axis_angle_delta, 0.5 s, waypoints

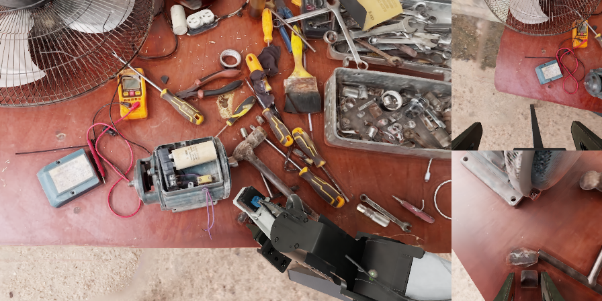R 209 -50 16, 42 37 -83, 67 -74 1, 27. L 272 358 306, 44 1 -90, 1 -100 0, 92. Camera 191 70 573, 28 -15 -95, -18 -98 10

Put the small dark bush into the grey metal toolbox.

right position: 0.0 0.0 -0.2; rotation: -0.21 0.76 -0.62 0.4; gripper: 0.3
left position: 0.0 0.0 0.0; rotation: 0.36 -0.42 -0.83 0.1
